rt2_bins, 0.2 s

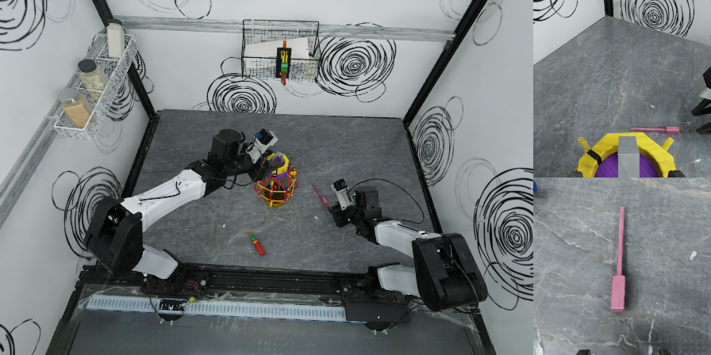R 274 -205 48, 61 36 -70, 49 -87 -1, 39. L 319 18 250, 50 -78 -39, -84 -54 0, 50. Camera -197 24 930, 55 1 -84, 4 -100 1

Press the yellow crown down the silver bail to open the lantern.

0 128 128 129 129 128 128 144 127 128 127 128 129 127 124
